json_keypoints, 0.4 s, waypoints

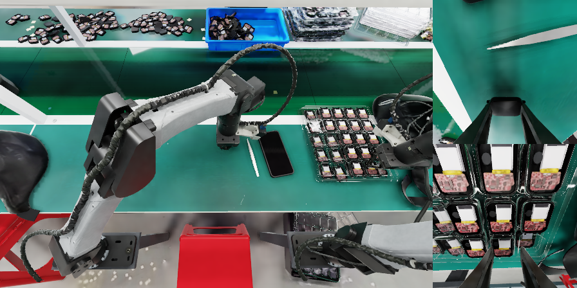R 227 -502 49, 2 -3 -100, -1 -100 3, 41. L 314 -38 31, -1 2 -100, -100 0 1, 44. Camera 57 -2 562, 42 -1 -91, 0 -100 1
{"right": {"points": [224.2, -498.8, 168.5, 227.3, -471.6, 47.7, 226.4, -532.6, 49.4]}, "left": {"points": [315.8, -40.0, 151.1, 282.4, -38.1, 31.4, 346.6, -37.8, 30.7]}}

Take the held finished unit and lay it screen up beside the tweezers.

{"right": {"points": [223.0, -497.4, 169.5, 224.1, -468.5, 49.2, 223.3, -529.0, 49.8]}, "left": {"points": [315.9, -39.9, 151.0, 304.7, -37.8, 31.2, 324.7, -37.7, 31.0]}}
